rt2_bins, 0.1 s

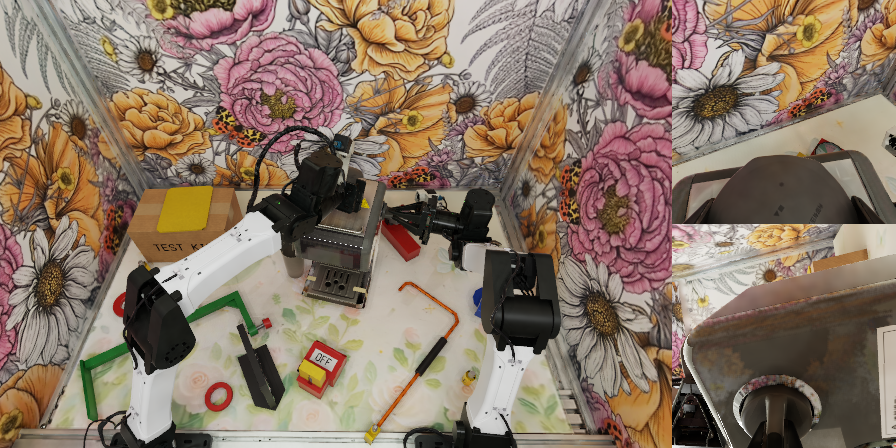R 454 -179 225, 27 96 0, -23 6 -97, 10. L 476 -65 311, 85 -37 -38, -41 -91 -1, 73. Camera -124 -52 883, 64 1 -77, 1 -100 -1

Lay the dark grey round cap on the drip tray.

0 128 128 128 128 128 128 244 128 128 129 128 128 128 74
